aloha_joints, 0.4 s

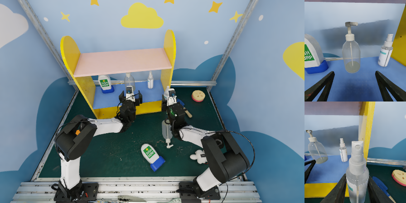R joints 24 94 43 50 14 0, 455 -159 228, 99 15 -4, 15 -99 1, 42. L joints -38 118 67 53 -42 2, 500 63 216, 100 7 2, 7 -100 -2, 92. Camera -52 -56 800, 63 -2 -78, -1 -100 2
[-0.663, 2.060, 1.170, 0.918, -0.726, 0.035, 1.00, 0.419, 1.644, 0.743, 0.867, 0.253, 0.002, 0.45]

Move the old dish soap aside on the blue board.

[-0.595, 1.908, 0.965, 1.025, -0.687, 0.046, 1.00, 0.542, 1.782, 0.929, 0.842, 0.384, 0.008, 0.00]
